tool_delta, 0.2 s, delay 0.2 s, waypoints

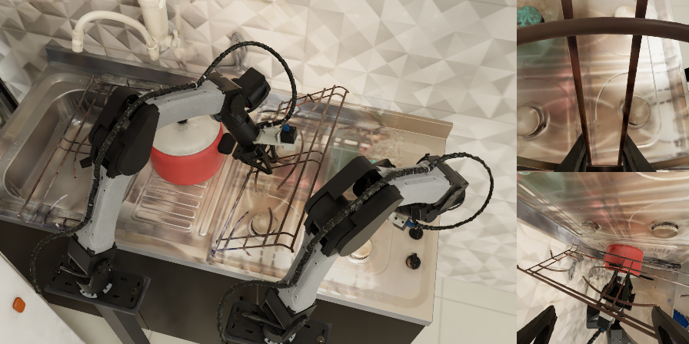R 211 922 601, -57 55 61, -60 23 -77, 92. L 28 968 691, 52 82 -25, -32 -8 -94, 32. Camera 1112, 0 82 57, 100 0 0

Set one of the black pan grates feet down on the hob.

R516507490497505500501 L464481527511452494468
